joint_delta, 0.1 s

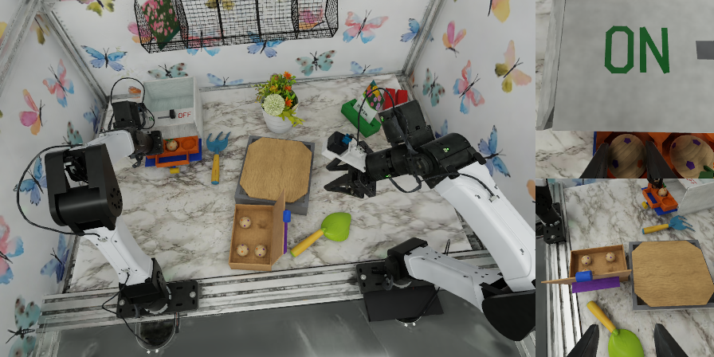R joints 20 54 60 -61 -37 -40, 168 -136 264, 22 73 -65, 95 -30 -1, 49. L joints 5 107 66 -15 2 2, 451 342 76, 56 2 -83, 4 -100 0, 33. Camera -170 22 860, 51 -3 -86, -9 -100 -3

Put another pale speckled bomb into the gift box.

R500500500500500500501 L500494499486505507495
